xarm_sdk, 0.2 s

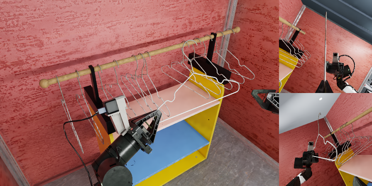R 267 -192 587, 55 75 38, 81 -36 -46, 70. L 329 136 611, 20 -91 36, -86 1 50, 2. Camera -2 351 952, 73 -37 -57, -47 -88 -3
right.set_servo_cartesian([267.3, -192.2, 587.1, -50.0, -53.5, -70.2])
right.set_gripper_position(635)
left.set_servo_cartesian([328.7, 136.4, 610.5, 54.2, -51.5, 41.8])
left.set_gripper_position(19)

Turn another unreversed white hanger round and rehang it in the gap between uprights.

right.set_servo_cartesian([267.4, -192.2, 587.1, -50.1, -53.4, -70.1])
right.set_gripper_position(639)
left.set_servo_cartesian([327.6, 135.8, 610.0, 54.3, -51.7, 41.7])
left.set_gripper_position(0)
